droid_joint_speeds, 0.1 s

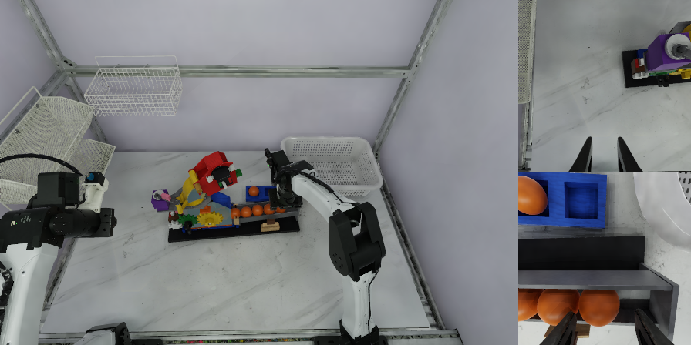R joints 23 116 96 -57 5 18, 412 -142 90, 24 1 -97, 8 -100 1, 53. L joints 7 63 79 -75 4 5, 249 324 267, 52 -1 -85, 0 -100 1, 21. Camera -120 -41 891, 65 -2 -76, -2 -100 1

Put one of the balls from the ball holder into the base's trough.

[0.00, -0.05, 0.22, -0.29, 0.00, 0.01, 0.42, 0.00, 0.00, 0.00, 0.00, 0.00, 0.00, 0.78]
